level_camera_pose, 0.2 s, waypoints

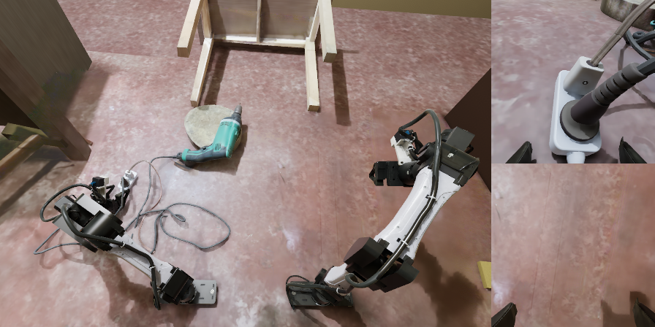R 416 630 373, 0 88 47, 100 -1 1, 92. L -500 914 471, 33 36 87, 94 -10 -31, 68. Camera 943, 0 84 55, 100 -1 0
R604658343500588547600499501092 L375729368533536587594490469068

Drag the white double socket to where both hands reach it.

L375729370534535587593498464068
